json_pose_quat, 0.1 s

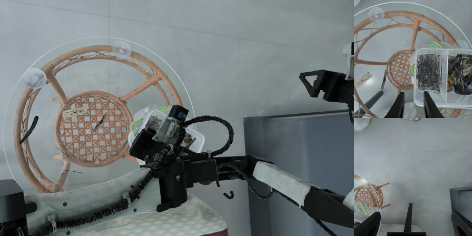R 274 -445 413, 47 0 -88, 0 -100 0, 94. L 125 -39 257, 43 -18 -88, -41 -91 -1, 26. Camera 142 202 898, 3 -44 -90, 1 -90 44
{"right": {"position": [0.274, -0.445, 0.413], "rotation": [0.001, -0.971, 0.002, -0.240], "gripper": 0.094}, "left": {"position": [0.125, -0.039, 0.257], "rotation": [0.047, 0.949, -0.202, 0.236], "gripper": 0.026}}

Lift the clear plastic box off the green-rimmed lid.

{"left": {"position": [0.111, -0.097, 0.235], "rotation": [0.050, 0.943, -0.214, 0.249]}}
